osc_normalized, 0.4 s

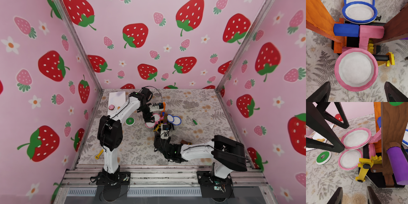R 249 29 108, 88 27 -39, 16 -94 -30, 36. L 355 69 140, 2 -42 -91, -99 -15 4, 82. Camera -118 62 886, 63 0 -78, -1 -100 -1

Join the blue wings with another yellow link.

[-0.171, -0.270, 0.092, -0.108, 0.121, 0.091, 0.24, -0.131, 0.258, -0.040, 0.132, 0.083, 0.156, -0.71]
